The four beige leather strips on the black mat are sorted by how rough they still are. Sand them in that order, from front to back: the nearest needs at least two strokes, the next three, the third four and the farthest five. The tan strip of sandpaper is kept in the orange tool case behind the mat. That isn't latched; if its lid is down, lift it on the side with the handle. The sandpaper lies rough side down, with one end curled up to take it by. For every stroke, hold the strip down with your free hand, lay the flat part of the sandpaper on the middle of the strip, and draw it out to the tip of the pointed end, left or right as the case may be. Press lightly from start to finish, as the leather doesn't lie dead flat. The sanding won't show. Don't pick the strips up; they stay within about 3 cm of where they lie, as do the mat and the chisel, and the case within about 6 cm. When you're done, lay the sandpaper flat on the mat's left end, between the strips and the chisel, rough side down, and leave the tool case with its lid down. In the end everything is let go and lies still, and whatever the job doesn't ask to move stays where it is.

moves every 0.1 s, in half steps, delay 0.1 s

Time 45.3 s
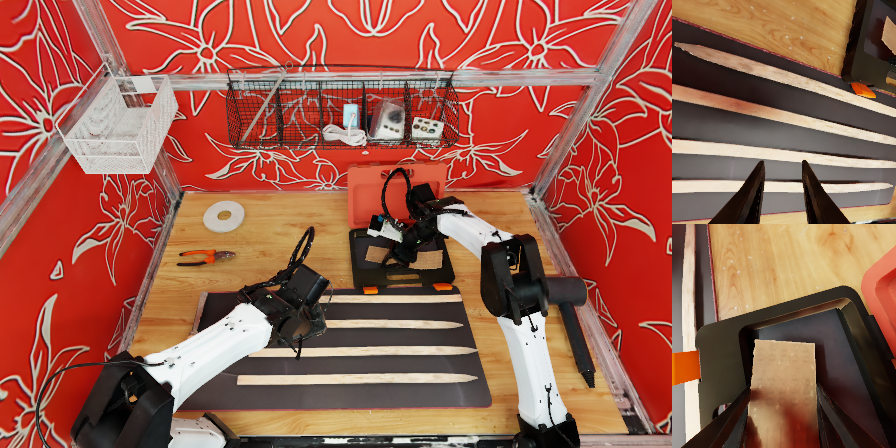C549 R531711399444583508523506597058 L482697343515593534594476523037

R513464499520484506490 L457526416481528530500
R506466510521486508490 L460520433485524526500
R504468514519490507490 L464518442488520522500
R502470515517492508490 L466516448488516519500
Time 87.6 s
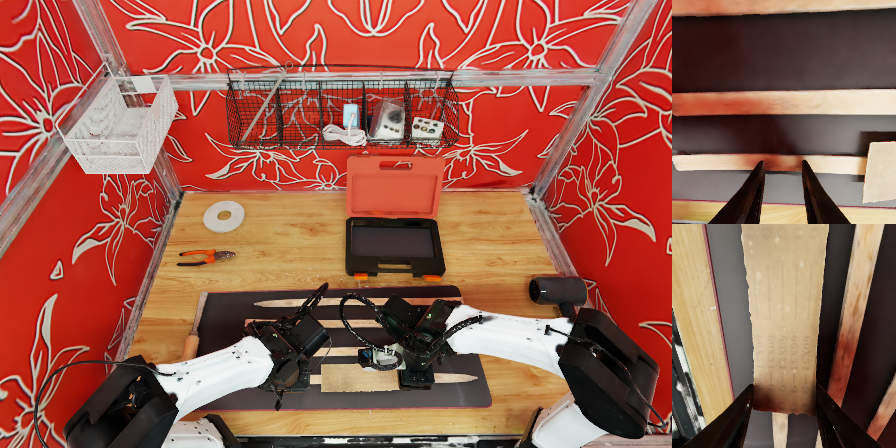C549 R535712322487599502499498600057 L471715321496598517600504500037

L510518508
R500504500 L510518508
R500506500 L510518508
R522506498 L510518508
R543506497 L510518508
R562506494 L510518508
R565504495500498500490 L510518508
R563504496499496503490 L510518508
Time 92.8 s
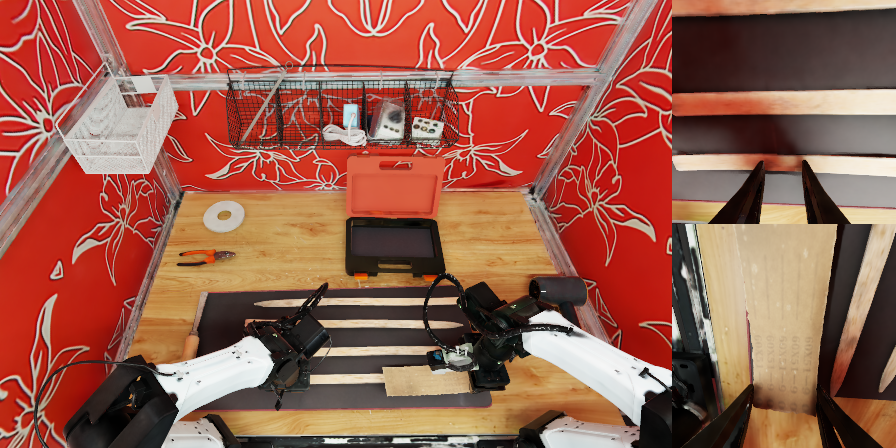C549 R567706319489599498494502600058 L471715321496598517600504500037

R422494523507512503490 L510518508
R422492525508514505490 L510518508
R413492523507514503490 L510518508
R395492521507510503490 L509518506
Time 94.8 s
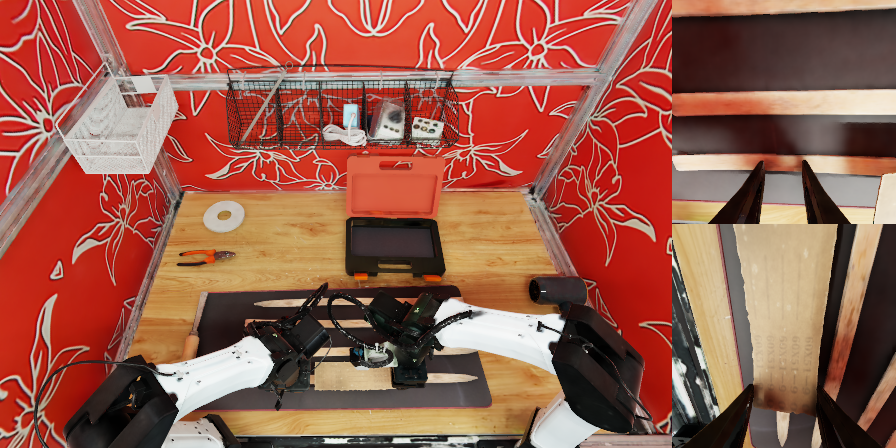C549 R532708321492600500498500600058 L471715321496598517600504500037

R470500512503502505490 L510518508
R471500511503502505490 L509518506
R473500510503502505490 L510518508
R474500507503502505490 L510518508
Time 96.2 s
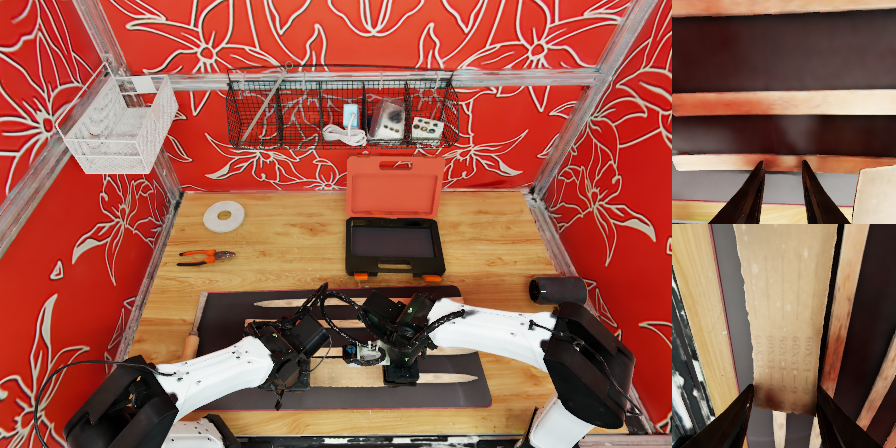C549 R527708323490599501499499600058 L471715321496598517600504500037

R511520498493500481490 L509518506
R520520495496500486490 L510518508
R535516492496500490490 L510518508
R541514493496500493490 L509518506
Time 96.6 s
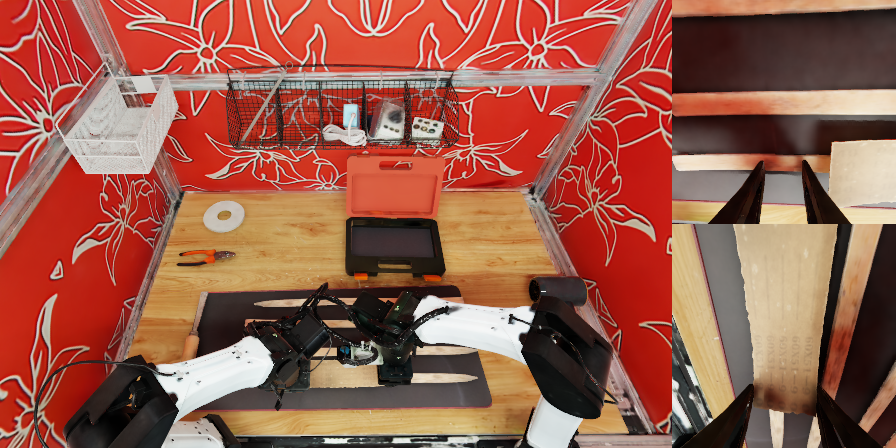C549 R526711323495600500499500600058 L471715321496598517600504500037

R554512492497500495490 L510518508
R558506495 L509518506
R574502494 L509518506
R585500492499498494490 L509518506
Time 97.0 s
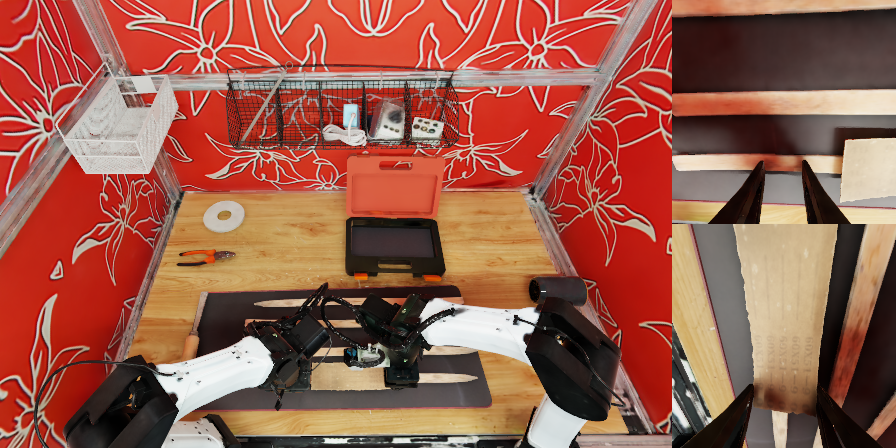C549 R531712322495600498500502600058 L471715321496598517600504500037

R589500492499496494490 L509518506
R589500492500496496490 L509518506
R590502489499494498490 L510518508
R587504488499494498490 L510518508
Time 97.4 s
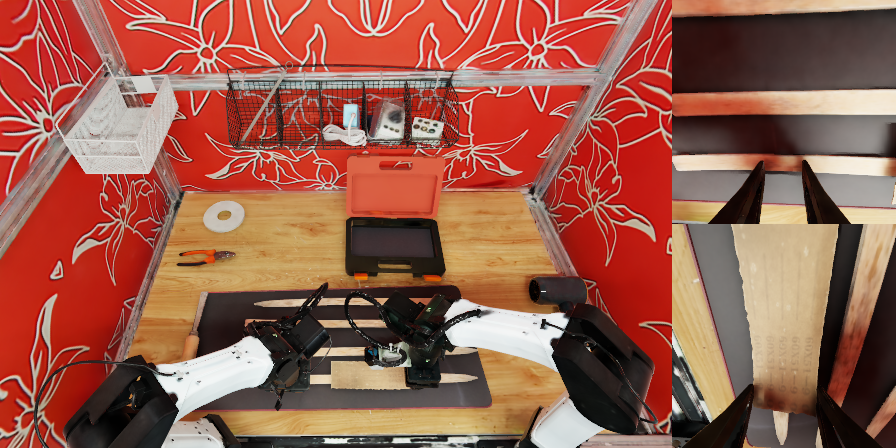C549 R542712322496600499502501600058 L471715321496598517600504500037

R584506490498492501490 L509518506
R579506491499492503490 L509518506
R581508490498492501490 L509518506
R578508489498492501490 L509518506
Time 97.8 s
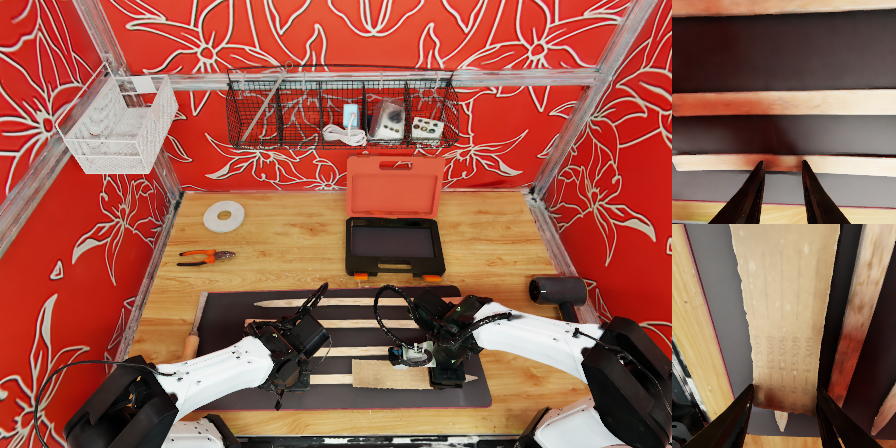C549 R554713323495600499503501600057 L471715321496598517600504500037

R576506490498490501490 L509518506
R577506487497490499490 L510518508
R576506486497490499490 L510518508
R577506483496490498490 L509518506
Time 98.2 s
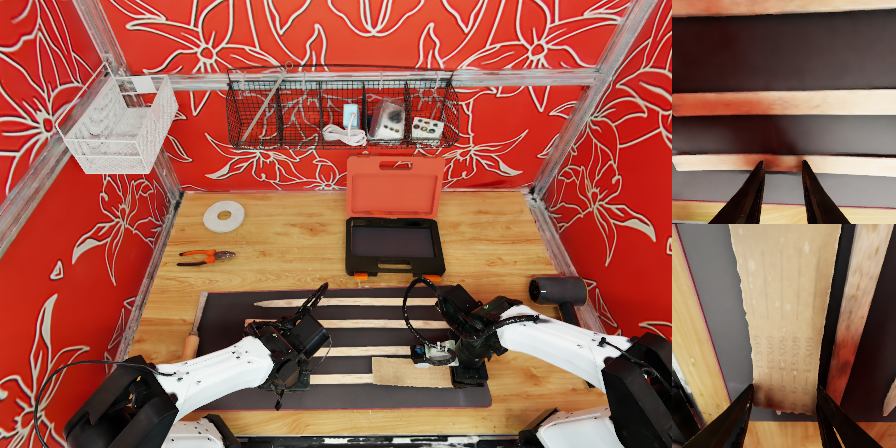C549 R565714324493600500504500600057 L471715321496598517600504500037

R577506480496488498490 L510518508
R576506479496488498490 L509518506
R574506475493488497490 L509518506
R574506475493488497490 L509518506
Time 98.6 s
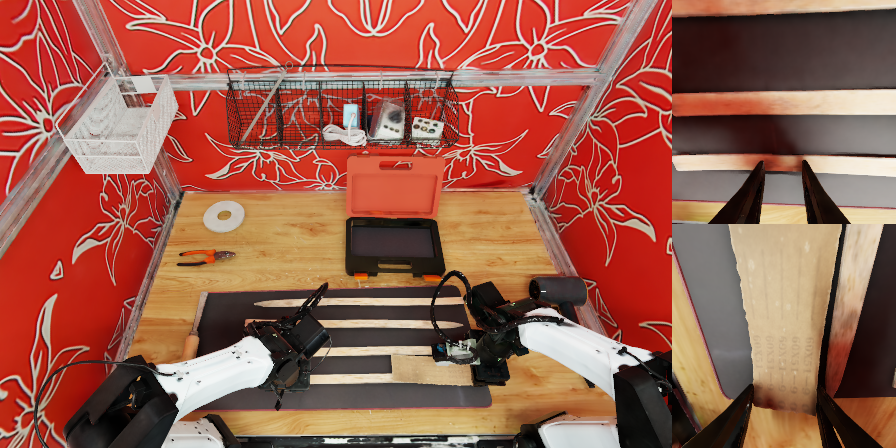C549 R576714325493600501504499600057 L471715321496598517600504500037

R573506473493488497490 L509518506
R572506472493486497490 L509518506
R571506470493486497490 L509518506
R571506470493486497490 L509518506
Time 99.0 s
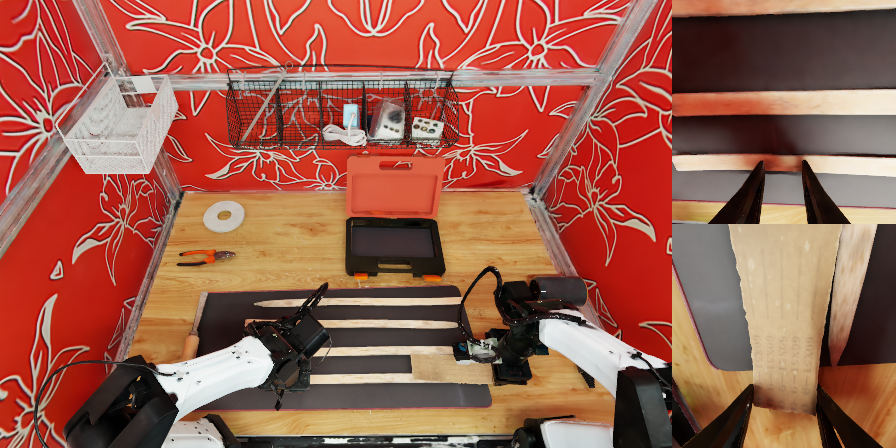C549 R587714325494600502505498600057 L471715321496598517600504500037

R569506471493486497490 L509518506
R566506470492486498490 L509518506
R563506473493486500490 L509518506
R561506474491486501490 L509518506
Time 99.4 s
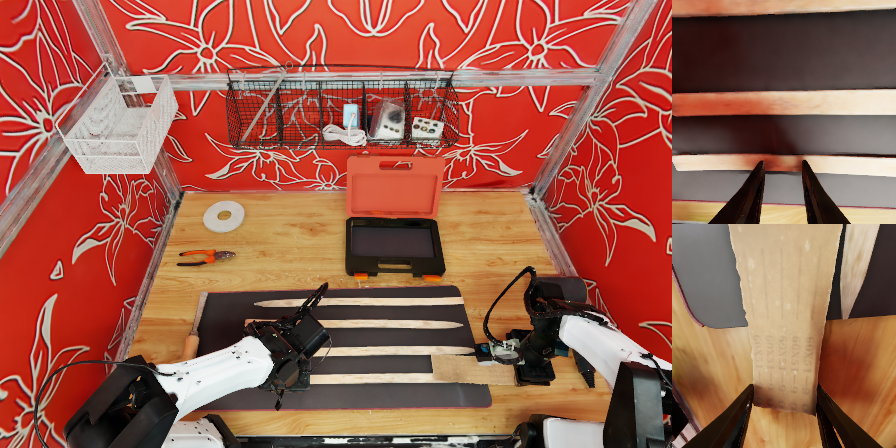C549 R599714325496600502505498600057 L471715321496598517600504500037

R553498479494486501490 L509518506
R543492485496486500490 L509518506
R523476488496486500490 L509518506
R508464483494488501490 L509518506
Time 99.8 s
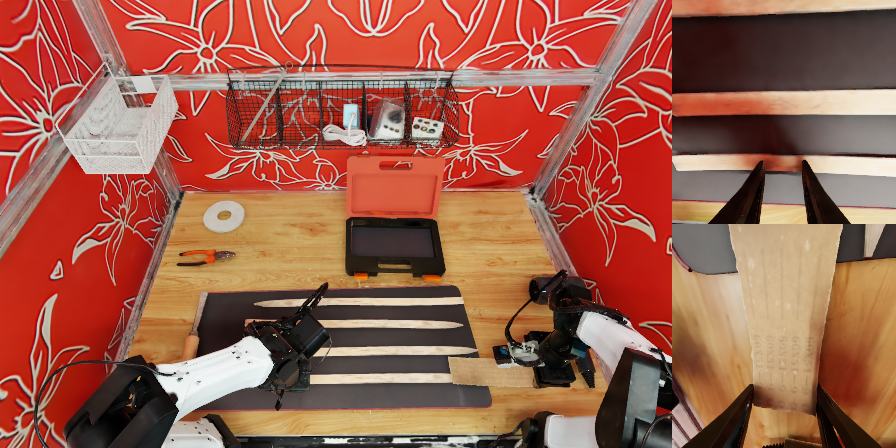C549 R608714324496600502503498600057 L471715321496598517600504500037

R495456477490492504490 L509518506
R489454471490494504490 L509518506
R467466469490496504490 L509518506
R445480468490496504490 L509518506
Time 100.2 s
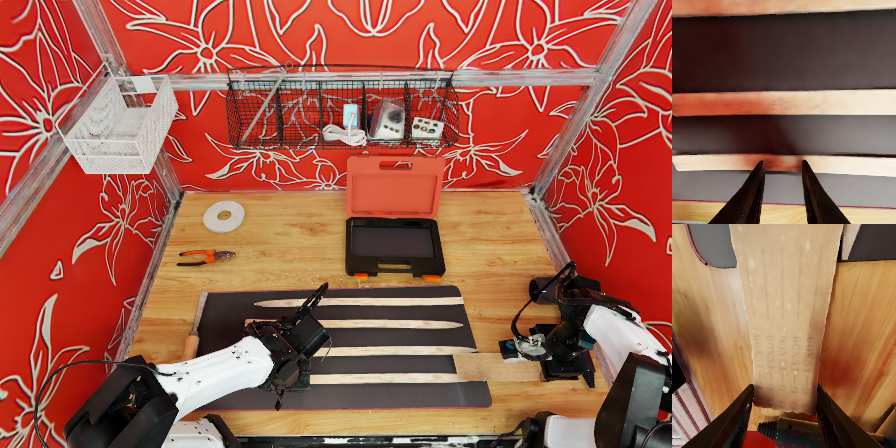C549 R609708326497600502500498600058 L471715321496598517600504500037

R422492469490498504490 L509518506
R412496468489504502490 L509518506
R408500465489510502490 L509518506
R436504465489514502490 L509518506
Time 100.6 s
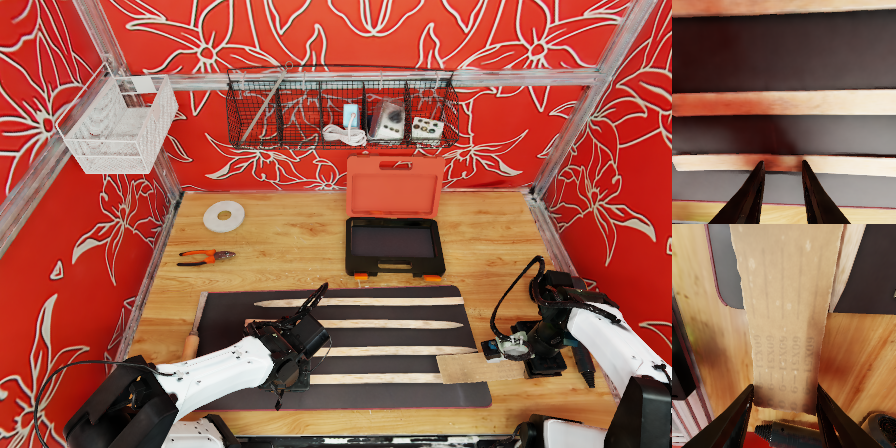C549 R597705326497600502493497600058 L471715321496598517600504500037

R438504465491516501490 L509518506
R433504469490516499490 L509518506
R415502470490510499490 L509518506
R443502472492514498490 L509518506
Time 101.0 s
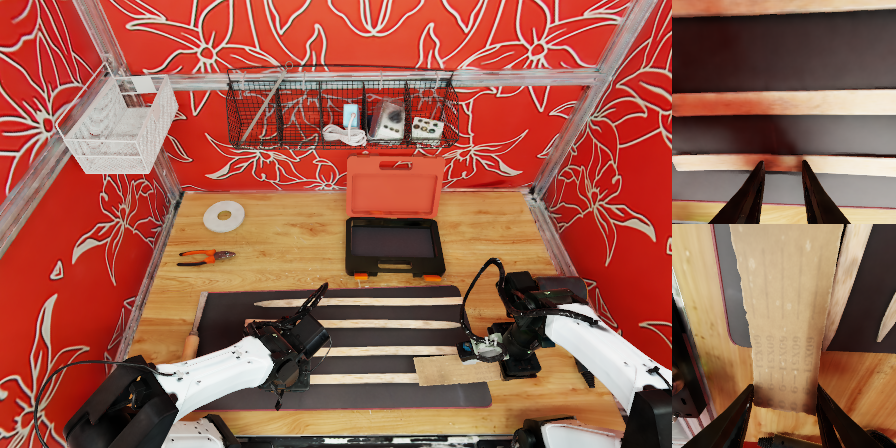C549 R584705325497600501492499600058 L471715321496598517600504500037

R445500480492516498490 L509518506
R438498487494516499490 L509518506
R421496490496512498490 L509518506
R443498491497512499490 L509518506
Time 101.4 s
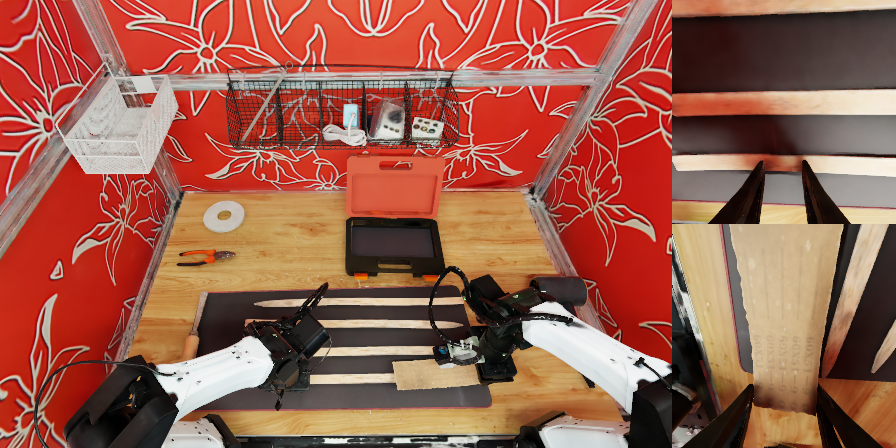C549 R573706323499600499493501600058 L471715321496598517600504500037

R443498495497514499490 L509518506
R436498495497514499490 L509518506
R417496495499510498490 L509518506
R439498496500510500490 L509518506
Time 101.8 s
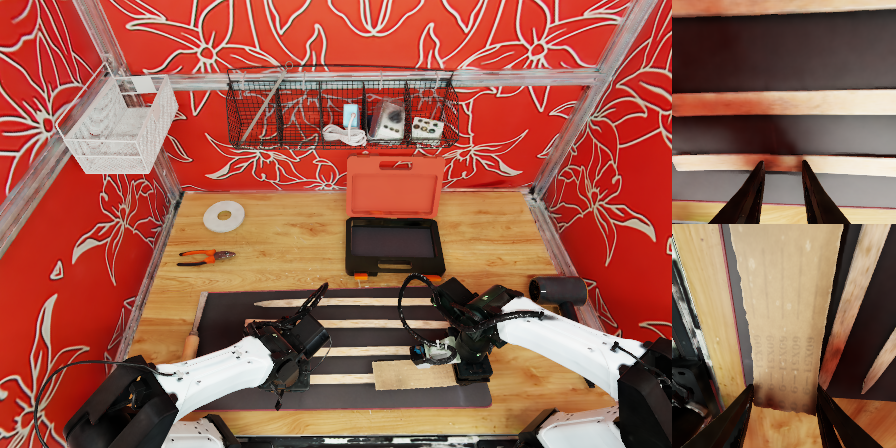C549 R562705322500600498495502600058 L471715321496598517600504500037

R441498497500512500490 L509518506
R437498497499510498490 L509518506
R421498498499508498490 L509518506
R441498497497506499490 L509518506
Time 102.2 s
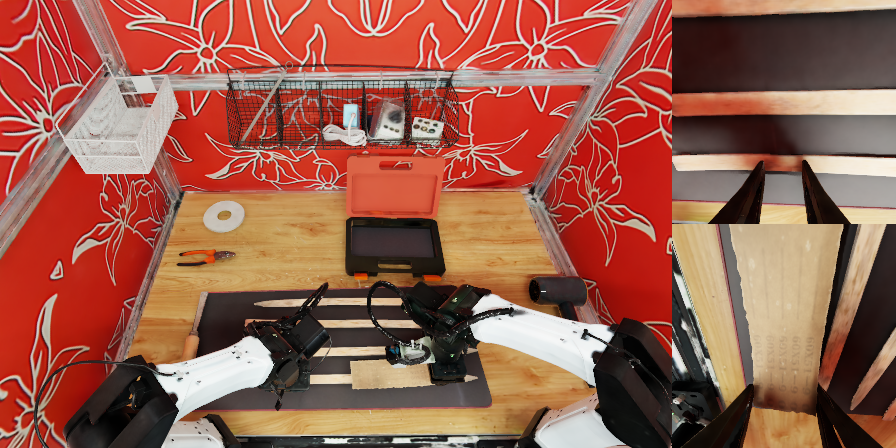C549 R549705322501600499496501600058 L471715321496598517600504500037

R450502498497508499490 L509518506
R451506497497508499490 L509518506
R445508494497506499490 L509518506
R452508495 L509518506
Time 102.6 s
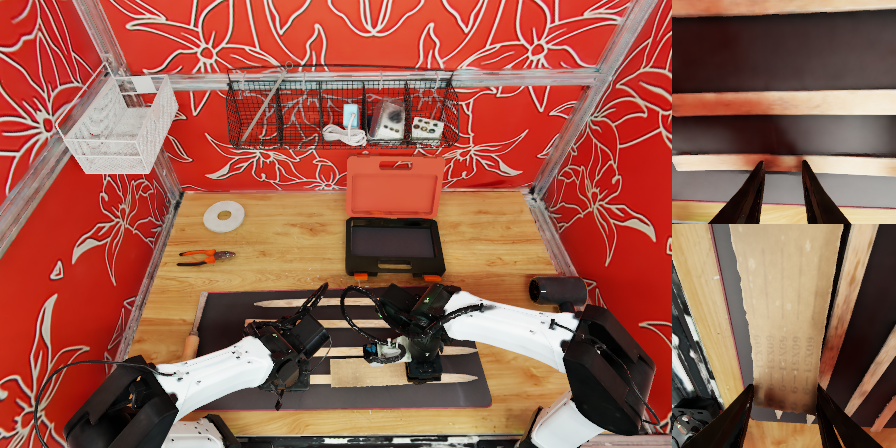C549 R539706323501600499497501600058 L471715321496598517600504500037

R462506495 L509518506
R479502497 L509518506
R482504494 L509518506
R485504495 L509518506
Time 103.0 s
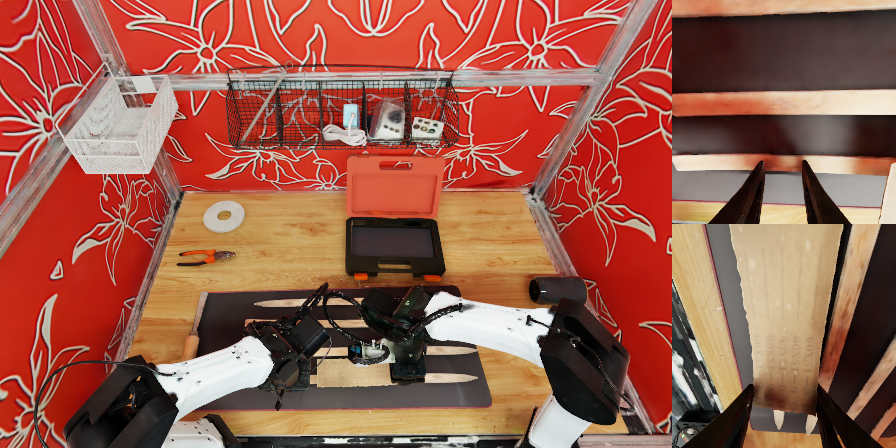C549 R533707323501600500498500600058 L471715321496598517600504500037

R482506494 L509518506
R482506494 L509518506
R482504494 L509518506
R483504496 L509518506
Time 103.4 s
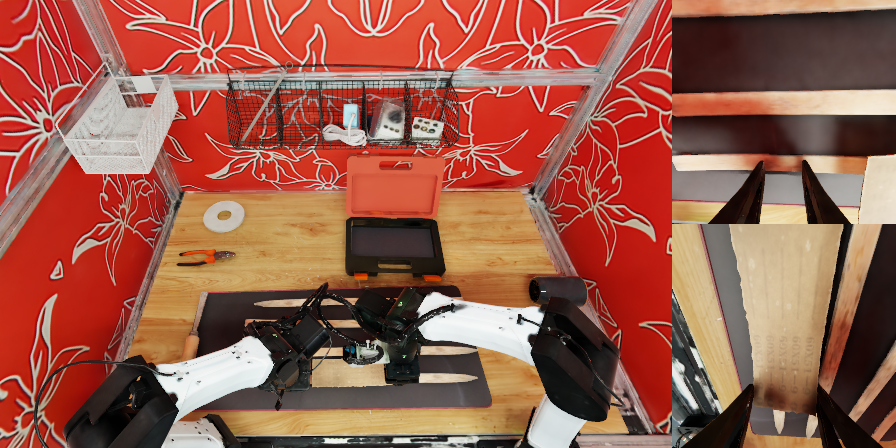C549 R530708323501600500499500600058 L471715321496598517600504500037

R486504497 L509518506
R492502495 L509518506
R497502495 L509518506
R499500494 L509518506
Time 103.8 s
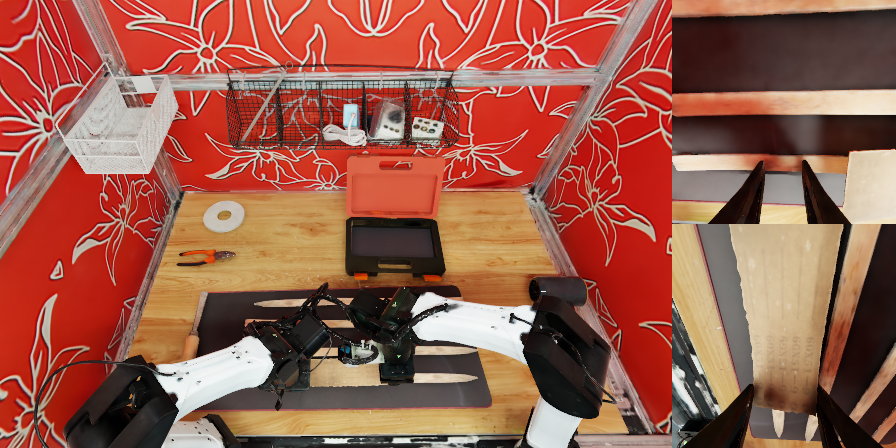C549 R528708323501600500499500600058 L471715321496598517600504500037

R500500493 L509518506
R500502493 L509518506
R500502493 L509518506
R501502494 L509518506
R501502494 L509518506
R502500496 L509518506
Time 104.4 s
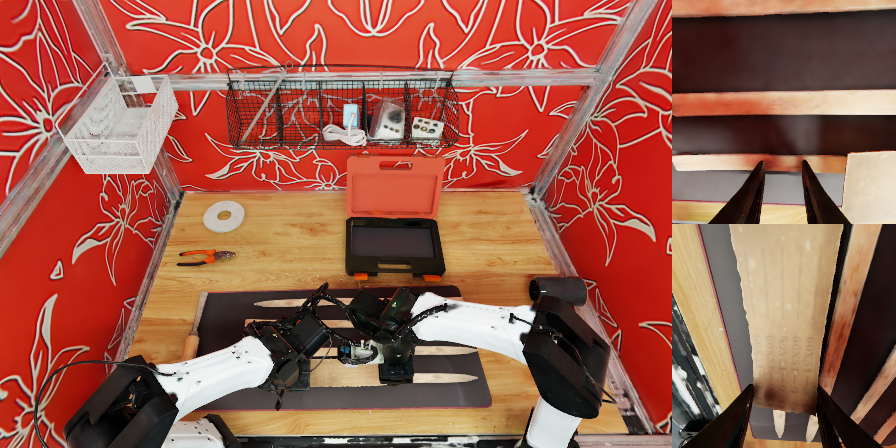C549 R528708323501600499499501600058 L471715321496598517600504500037

L509518506
L509518506
L509518506
R504508500498500497490 L509518506
R504516500497500492490 L509518506
R509522499497500492490 L509518506
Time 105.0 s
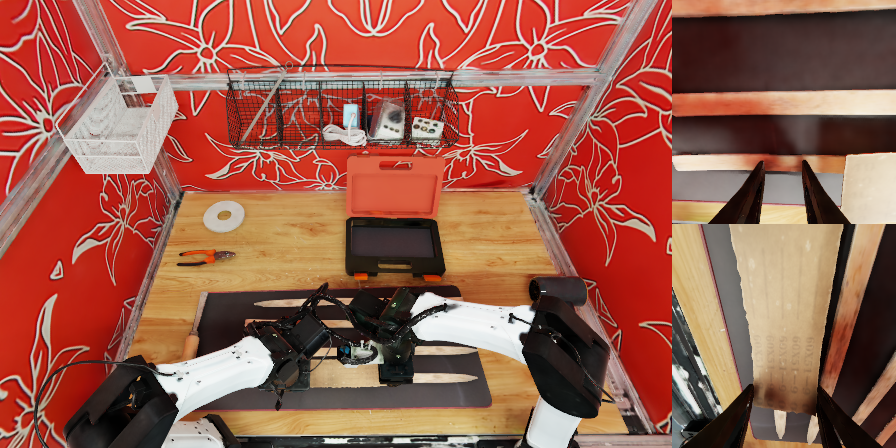C549 R528709323501600498499502600058 L471715321496598517600504500037

R510520501 L509518506
R518514503 L509518506
R525514503 L509518506
R540512501 L509518506
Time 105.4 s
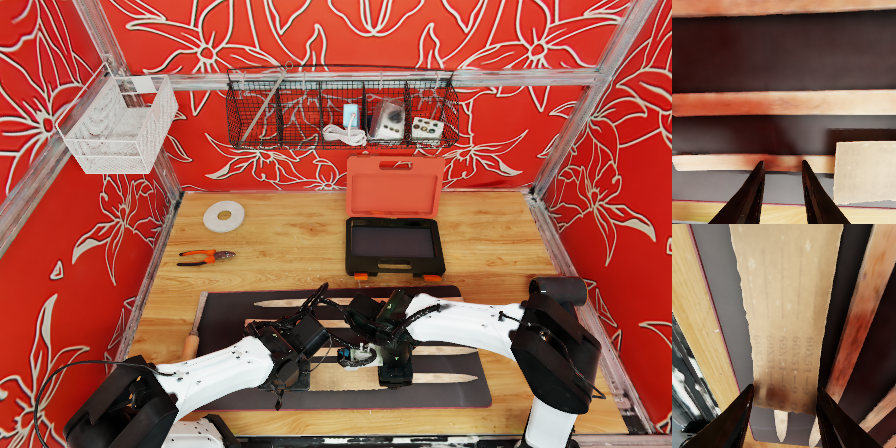C549 R529711322504600496499504600058 L471715321496598517600504500037

R547504504 L509518506
R568502503 L509518506
R583500500503498493490 L509518506
R590500501503496493490 L509518506
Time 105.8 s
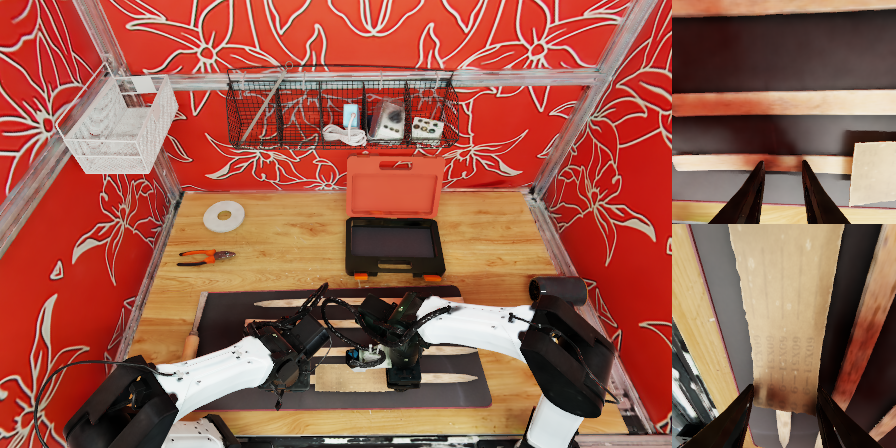C549 R533713321501600495501505600058 L471715321496598517600504500037

R588498502504496495490 L509518506
R586500503504494500490 L509518506
R584500502506494501490 L509518506
R579502502506492501490 L509518506
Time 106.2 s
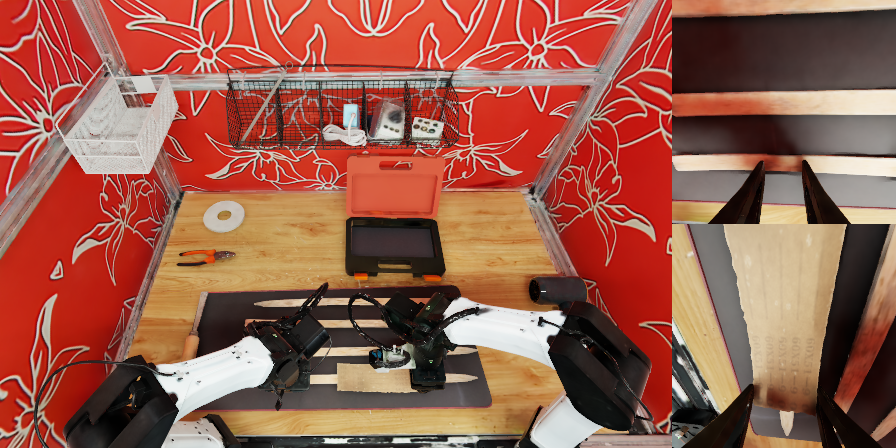C549 R546713321502600495503505600057 L471715321496598517600504500037

R576502505507492503490 L509518506
R572504507507492503490 L509518506
R572504507507492503490 L509518506
R571502508506490501490 L509518506
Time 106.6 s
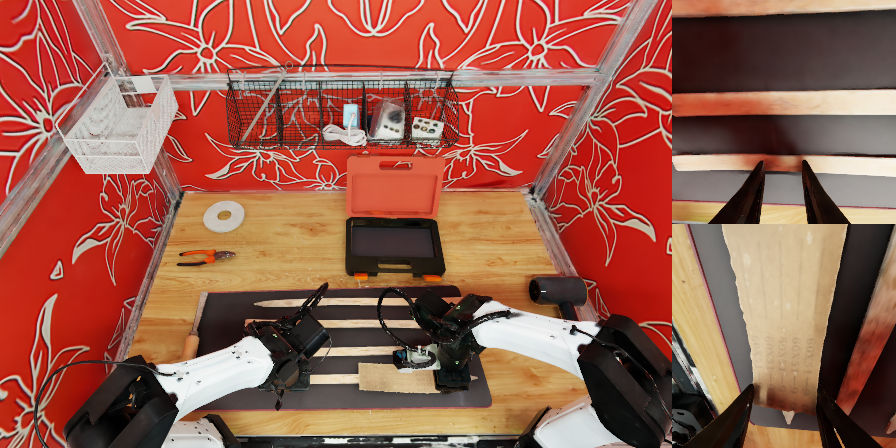C549 R557714321500600495503505600057 L471715321496598517600504500037

R571502508506490501490 L509518506
R571502505506490499490 L509518506
R574502501506490499490 L509518506
R574502501505488497490 L509518506
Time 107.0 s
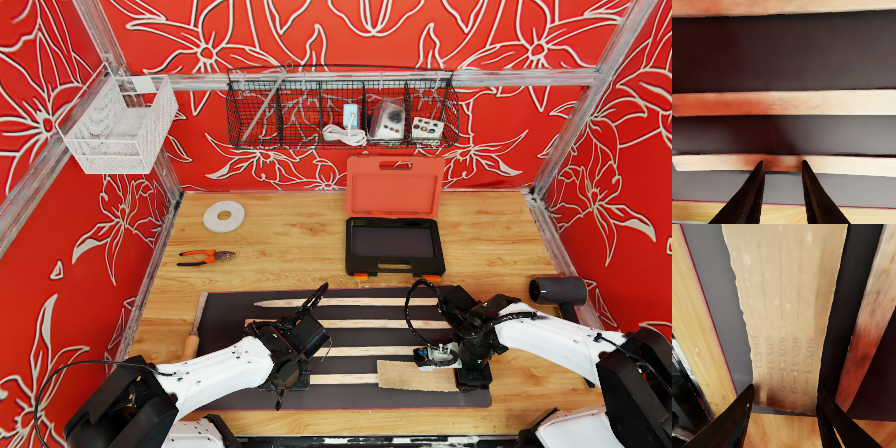C549 R568714322498600495504505600057 L471715321496598517600504500037

R575502500503488498490 L509518506
R576502497502488496490 L509518506
R576504493501488494490 L509518506
R575502491501486494490 L507518507
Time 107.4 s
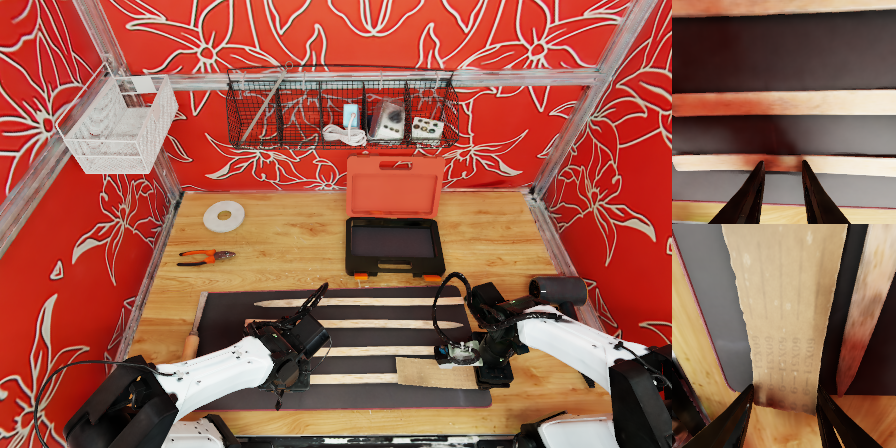C549 R578714323498600497505503600057 L471715321496598517600504500037

R575502488500486493490 L509518506
R575502488500486493490 L509518506
R576502486499486491490 L509518506
R576502486497486492490 L509518506
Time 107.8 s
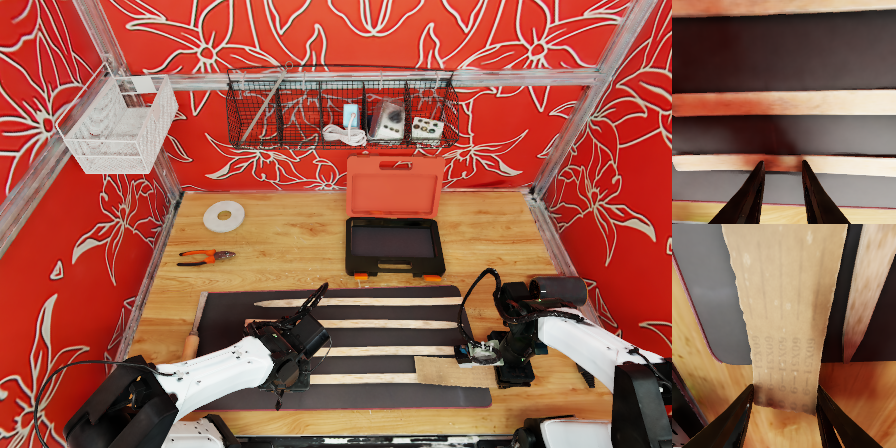C549 R589715324498600498505502600057 L471715321496598517600503500037

R576502486499488494490 L507518507
R573500485497488495490 L509518506
R571500486497486495490 L509518506
R562496490497484495490 L509518506
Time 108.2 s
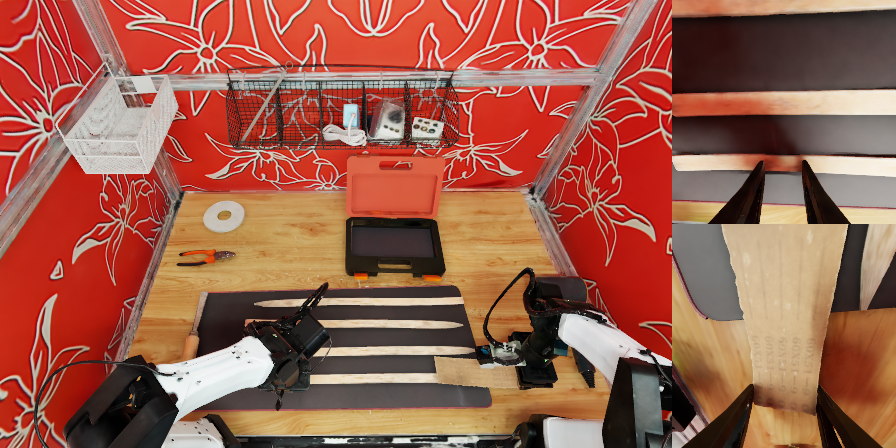C549 R600715323499600498506502600057 L471715321496598517600503500037

R552492493498486497490 L509518506
R534474498500486496490 L509518506
R521460496500488496490 L509518506
R506454491498490497490 L509518506
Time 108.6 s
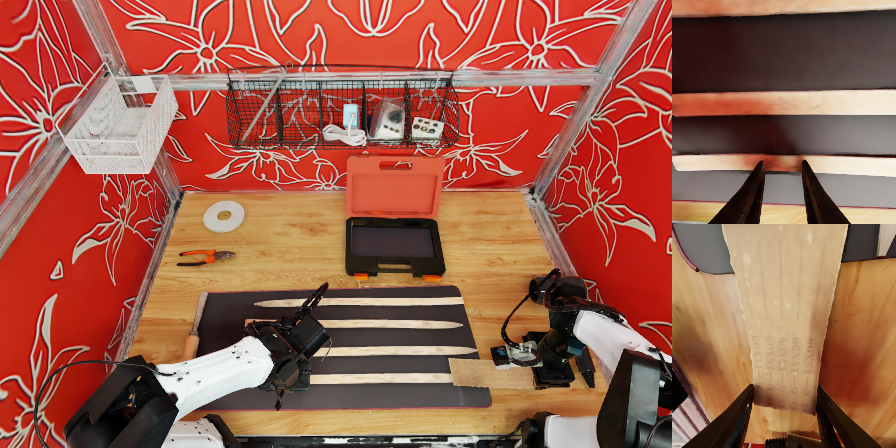C549 R607713323500600498502502600057 L471715321496598517600503500037

R500450486496494498490 L509518506
R484464482495496496490 L509510506
R468478480493498497490 L507502507
R442488479493498497490 L509486506
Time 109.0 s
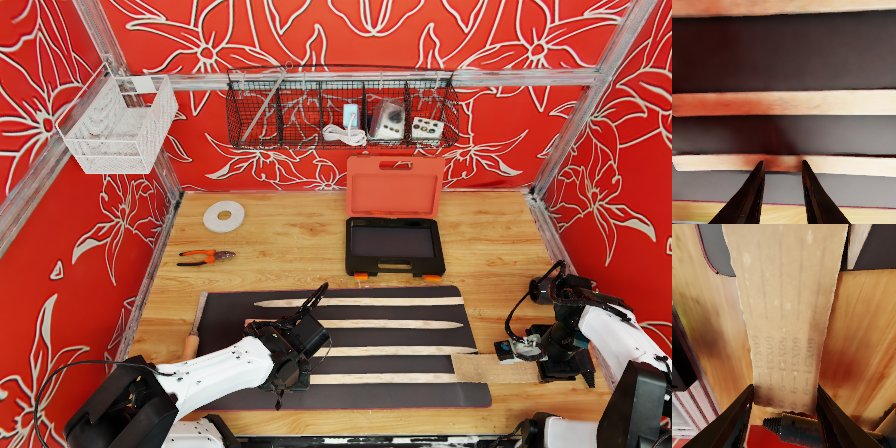C549 R606707324500600499499501600057 L471715321497598517600503500037

R429492481495502496490 L509470506
R427494482495506496490 L509460506
R426496483495512496490 L510452513
R425498485495514496490 L507452515
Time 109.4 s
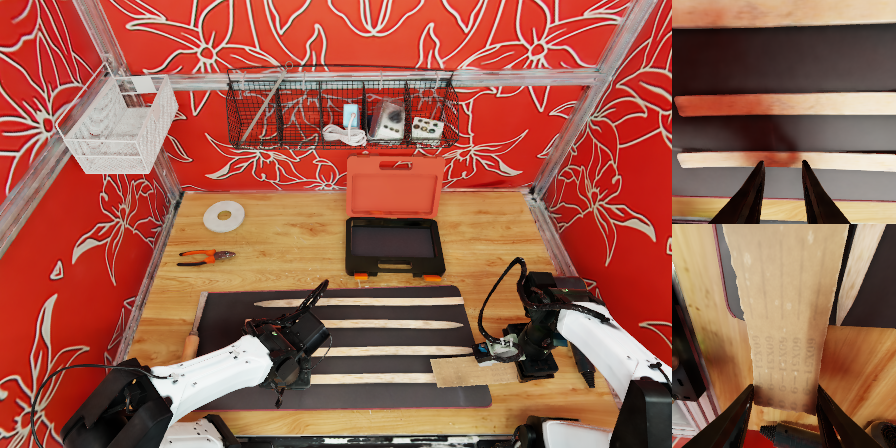C549 R594706324501600498493502600057 L472712322498598518600502500037

R421498490497514495490 L504456514
R445496494498516497490 L502466511
R445494506501518497490 L503474520
R437492513501516497490 L504480528
